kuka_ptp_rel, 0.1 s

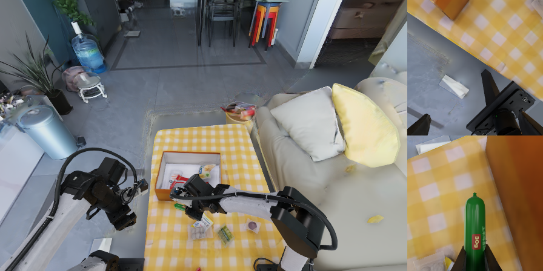R joints 55 101 61 -20 -8 -15, 218 46 67, 17 49 -85, 95 -31 1, 16. L joints -15 62 63 -84 6 35, 161 250 184, 11 -13 -99, -76 -65 0, 91. Camera -104 -21 859, 68 0 -73, 0 -100 0

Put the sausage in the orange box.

R: PTP_REL {A1 -0.58, A2 -1.20, A3 2.40, A4 -2.50, A5 -0.44, A6 -1.00}
R: GRIP(13.0)
L: GRIP(91.8)
